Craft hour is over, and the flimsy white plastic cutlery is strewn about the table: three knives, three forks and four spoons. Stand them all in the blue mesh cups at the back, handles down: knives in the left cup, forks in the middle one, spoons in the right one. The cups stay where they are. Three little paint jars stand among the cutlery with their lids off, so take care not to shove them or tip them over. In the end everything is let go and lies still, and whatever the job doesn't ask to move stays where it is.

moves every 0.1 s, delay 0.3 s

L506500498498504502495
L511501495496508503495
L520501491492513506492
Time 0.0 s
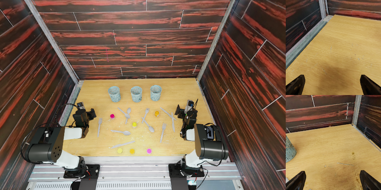C552 R569696379519527594598504480091 L387705380462538585592504539091

L528499488490518508492
L534498488489521509492
L534501485487522510492
R497501498497500501495 L534505483486523511492
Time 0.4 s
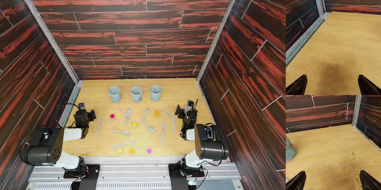C552 R569696379519527594598504480091 L390706378466541585594508533083

R493503495493500501495 L534506483485523511492
R490503492490501502492 L534504484486523511492
R487500491488502502492 L534502485486523511492
R486503490485503503492 L534497487487523510492
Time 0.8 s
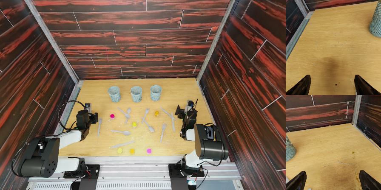C552 R569697379518529594598504480088 L400705374480548586597519512071

R486507488482504504492 L534495488488523510492
R487511485480504504492 L533495486488523510492
R487513483478505504492 L533497485488523510494
R487513481478505504492 L532497484488523510500
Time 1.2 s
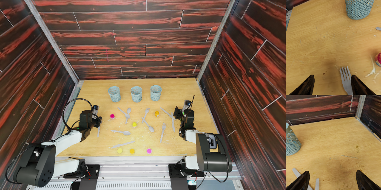C552 R563697376516539591598504481077 L411708369494559581595529486059

R487512481478505504492 L533496485488523510500
R487511480479505503492 L532495485488522510500
R487509480479505503492 L532496484487522510500
R487508480480505503492 L531500483486522510500
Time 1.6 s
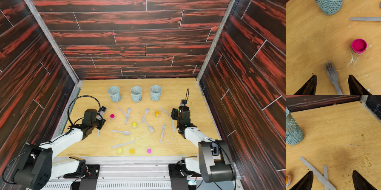C552 R557699373515557581598504480065 L421709364505568573586535461052

R487507480480505503492 L530502482485522510500
R487509479479505503492 L530502481486522510500
R487511478478505502493 L530501481486522510500
R487511478478505502500 L530501481486522510500
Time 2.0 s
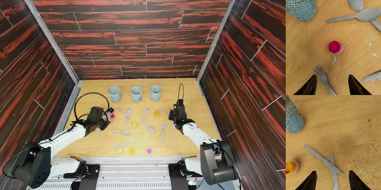C552 R551702368513571569597504478053 L432708359513577562571537440052

R486511478478505502500 L530501481486522510500
R486510478479505502500 L529502480486522510500
R485510477479504503500 L529502479486522509500
R484510477479504503500 L528503479485522510500
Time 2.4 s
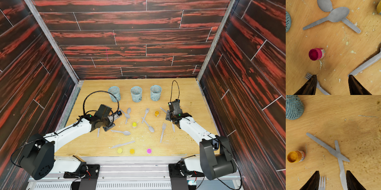C552 R545704364511584554597502476045 L442709354517586548552534422052

R483509477478503504500 L528503479485522510500
R484509478479503504500 L527504479485521510500
R486508479480503504500 L522504479486520509500
R490506481483503503500 L516503481488516507500
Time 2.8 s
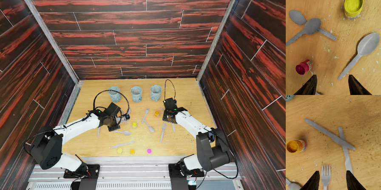C552 R539707359510592537596500473045 L451710349517593534530528409052

R492505484485502502500 L512502483489514506500
R493503485486502502500 L510502485490513506500
R493503487487501502500 L510501487491512505500
R494502488488501502500 L509502488491511505500
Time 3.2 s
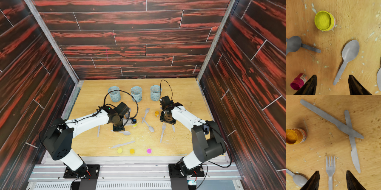C552 R535709355507597521596499471045 L459712345513597521511519402052

R496502489490501501500 L506501489492508504500
R496501489490501501500 L506500489492509504500
R495501489488501501500 L506500489491511505500
R495502490486501502500 L507501488490514506500
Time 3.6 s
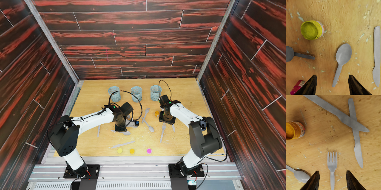C552 R533710354505599512596498471045 L462713343510599513500513401052

R496502490488501501500 L505501489490512505500
R499501489491501501500 L501500489492508503500
R500499489493501500500 L499499489494505502500
R501498492495501500500 L499498491495503501500
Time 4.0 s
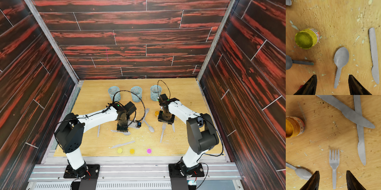C552 R531711353504600504596498471045 L464713342507599508490509401052

R500498493496500500500 L500498492496502501500
R501498494496500500500 L500498492496501501500
R501499495497500499500 L500498494497501501500
R501499497 L500499496
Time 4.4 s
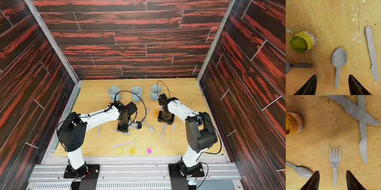C552 R531712352503600501596497471045 L464714341506600505486506401052

R500501498 L500500498
R500500499
hold
hold
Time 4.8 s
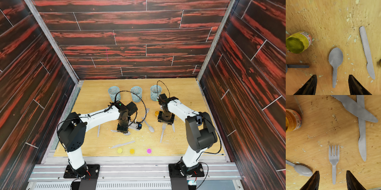C552 R531711351503600498596496471045 L464713340505600502485503401052

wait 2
R500503500 L500503500
R500506500 L500506499
R500507500 L500507499
R501510498 L499510498500501500500
R501513497 L498513497
R501513496 L497513496
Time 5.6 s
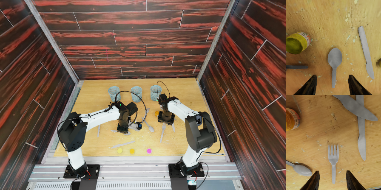C552 R531711350504600497595496470045 L464713339505600502484502401052

R501513495 L497513496
R501513496 L497513496
R501513496 L497512497
R501513496 L498513497499501500500
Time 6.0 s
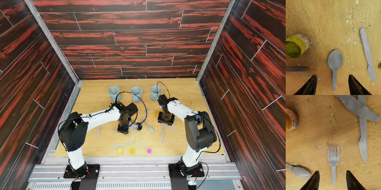C552 R531713350504600497595496470045 L464715339505600502484503401052

R501514496 L498514497
R501513496 L498513496
R500513497 L497513496
R500514497 L497513497500501500500
